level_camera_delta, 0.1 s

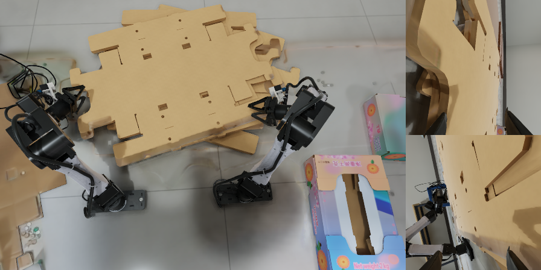R 223 906 454, -87 41 26, 39 91 -14, 62. L -425 910 517, 48 29 83, 28 -94 17, 58. Camera 1007, 3 93 36, 100 -4 0

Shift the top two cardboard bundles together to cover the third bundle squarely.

R499499503501502502501 L501498498500501498501
